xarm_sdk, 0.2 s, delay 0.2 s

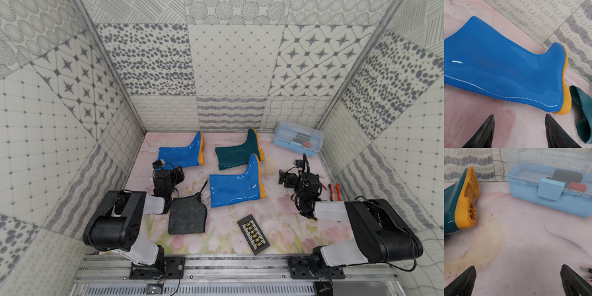R 386 -289 83, 91 -3 -41, -3 -100 1, 92. L 399 294 73, 90 -3 -43, 22 -82 53, 56. Camera -43 64 801, 63 -1 -77, 0 -100 1
right.set_servo_cartesian([386.1, -288.9, 83.1, 178.4, -65.9, -0.2])
right.set_gripper_position(850)
left.set_servo_cartesian([398.6, 294.1, 73.5, 129.0, -47.4, 57.3])
left.set_gripper_position(515)

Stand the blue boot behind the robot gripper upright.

right.set_servo_cartesian([386.1, -288.9, 83.1, 178.4, -65.9, -0.3])
left.set_servo_cartesian([408.7, 274.0, 85.6, 110.7, -29.2, 76.1])
left.set_gripper_position(519)
